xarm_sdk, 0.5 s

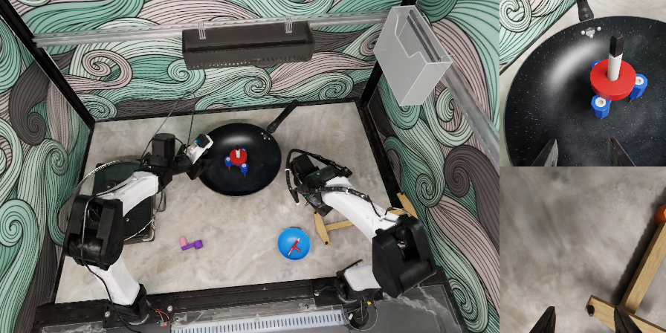R 256 -269 103, 23 -32 -92, -85 -53 -3, 46. L 439 82 131, 50 -68 -53, -85 -52 -13, 40. Camera -116 -31 968, 52 -2 -86, -9 -100 -3
right.set_servo_cartesian([256.1, -269.2, 102.9, -178.0, -23.1, -58.6])
right.set_gripper_position(421)
left.set_servo_cartesian([438.8, 82.0, 131.2, -166.0, -56.7, -70.3])
left.set_gripper_position(369)

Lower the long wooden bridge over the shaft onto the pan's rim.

right.set_servo_cartesian([218.4, -316.8, 81.6, -179.6, -23.9, -74.2])
right.set_gripper_position(410)
left.set_servo_cartesian([438.7, 82.0, 131.4, -165.9, -56.8, -70.4])
left.set_gripper_position(371)
